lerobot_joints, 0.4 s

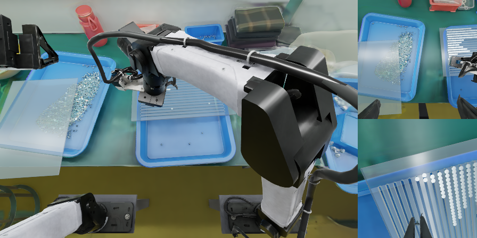R joints 42 120 98 -56 -2 -38, 328 84 76, 13 18 -97, 98 -17 10, 5. L joints 14 77 100 -84 7 11, 276 275 311, 49 0 -87, 1 -100 1, 92. Camera 50 1 552, 40 0 -91, 0 -100 0
{"right_j1.pos": 42.5, "right_j2.pos": 119.7, "right_j3.pos": 98.2, "right_j4.pos": -56.1, "right_j5.pos": -2.0, "right_j6.pos": -37.6, "right_grip.pos": 5, "left_j1.pos": 13.5, "left_j2.pos": 77.3, "left_j3.pos": 99.5, "left_j4.pos": -84.2, "left_j5.pos": 7.3, "left_j6.pos": 11.3, "left_grip.pos": 100}

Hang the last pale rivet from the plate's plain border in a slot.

{"right_j1.pos": 42.3, "right_j2.pos": 122.0, "right_j3.pos": 103.1, "right_j4.pos": -60.2, "right_j5.pos": 0.8, "right_j6.pos": -51.5, "right_grip.pos": 1, "left_j1.pos": 13.5, "left_j2.pos": 77.3, "left_j3.pos": 99.5, "left_j4.pos": -84.2, "left_j5.pos": 7.3, "left_j6.pos": 11.3, "left_grip.pos": 100}
